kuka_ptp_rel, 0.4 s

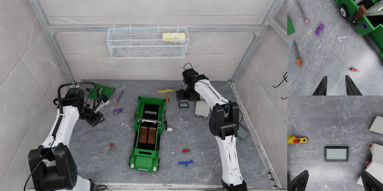R joints 13 140 128 -62 3 10, 525 -192 73, 26 1 -97, 3 -100 0, 89. L joints 7 86 71 -56 23 46, 337 284 170, 33 -35 -87, -68 -73 4, 33. Camera -111 65 899, 63 0 -78, 0 -100 0

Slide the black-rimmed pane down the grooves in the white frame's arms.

R: PTP_REL {A1 0.01, A2 0.03, A3 -0.16, A4 0.00, A5 0.03, A6 -0.02}
R: GRIP(90.2)
L: PTP_REL {A1 -0.04, A2 -0.09, A3 0.02, A4 0.04, A5 -0.10, A6 -0.02}
L: GRIP(33.0)
